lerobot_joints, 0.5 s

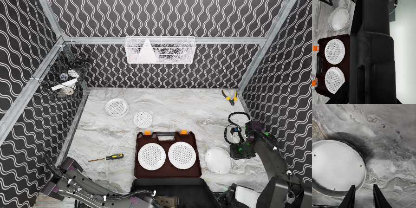R joints -16 68 45 -58 -3 -21, 199 -354 81, 15 2 -99, 9 -100 -1, 30. L joints -113 83 76 -62 -29 -12, -45 -22 204, 33 -47 -82, -93 -1 -37, 52. Camera -123 48 879, 64 0 -77, 0 -100 0
{"right_j1.pos": -16.4, "right_j2.pos": 67.9, "right_j3.pos": 44.9, "right_j4.pos": -58.4, "right_j5.pos": -3.4, "right_j6.pos": -21.4, "right_grip.pos": 32, "left_j1.pos": -112.5, "left_j2.pos": 82.9, "left_j3.pos": 76.0, "left_j4.pos": -61.7, "left_j5.pos": -29.4, "left_j6.pos": -11.7, "left_grip.pos": 54}

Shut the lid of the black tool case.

{"right_j1.pos": -16.4, "right_j2.pos": 67.9, "right_j3.pos": 44.9, "right_j4.pos": -58.4, "right_j5.pos": -3.4, "right_j6.pos": -21.4, "right_grip.pos": 31, "left_j1.pos": -86.6, "left_j2.pos": 78.2, "left_j3.pos": 85.1, "left_j4.pos": -66.6, "left_j5.pos": -5.8, "left_j6.pos": 8.1, "left_grip.pos": 53}
